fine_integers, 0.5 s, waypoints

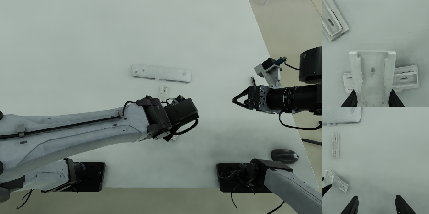R 229 -267 166, 33 36 -87, -1 -92 -38, 51. L 175 -9 60, 23 -7 -97, -61 -79 -9, 40. Camera 53 -2 564, 36 1 -93, 1 -100 0
22920,-26724,16634,-27164,988,-4599,5074,17518,-893,6002,-29369,10175,-3850,3987

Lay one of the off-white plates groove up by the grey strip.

22937,-26725,16643,-27162,984,-4612,5066,32148,4258,5695,-31191,2622,-13,2776
